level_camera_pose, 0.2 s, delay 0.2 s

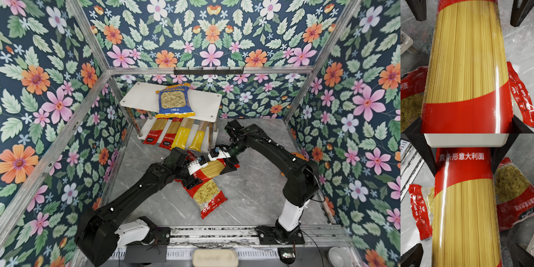R 80 707 380, -60 77 -22, -35 -1 94, 94. L -19 735 339, 62 74 26, 39 -1 -92, 75. Camera 897, -1 78 63, 100 1 0
R520677345440577478465499594094 L495684335562574526539499408075

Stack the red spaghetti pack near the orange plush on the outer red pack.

R537670348434575494491500600095 L486684336560574531547499412035
